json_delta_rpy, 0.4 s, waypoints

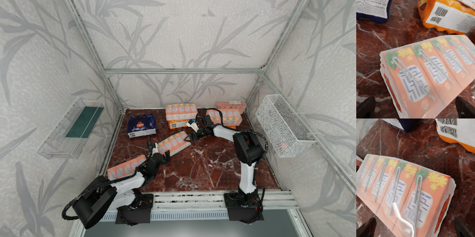R 386 -14 80, 9 78 -61, 74 -46 -48, 93. L 267 166 76, 83 -20 -52, 2 -93 38, 93. Camera -116 57 901, 64 0 -77, -1 -100 -1

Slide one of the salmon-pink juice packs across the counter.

{"right": {"position": {"x": -10.0, "y": 14.7, "z": -9.7}, "rotation": {"roll": 0.2, "pitch": 0.3, "yaw": -0.4}}, "left": {"position": {"x": 13.7, "y": -16.5, "z": -7.8}, "rotation": {"roll": -0.7, "pitch": 0.0, "yaw": -0.5}}}
